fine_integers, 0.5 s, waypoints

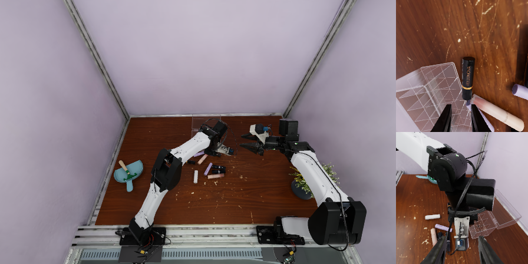R 324 -147 272, 32 91 -28, 95 -28 16, 40. L 415 -32 65, 33 -13 -93, -88 33 -36, 25. Camera -116 46 872, 64 1 -77, -1 -100 -2
32380,-14745,27158,-16175,-13630,-13709,3973,41494,-3237,6531,-16553,23846,-4440,2510

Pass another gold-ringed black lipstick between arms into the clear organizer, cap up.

32355,-14742,27175,-16189,-13624,-13707,4010,40865,-3310,6132,-16545,23980,-4158,2484
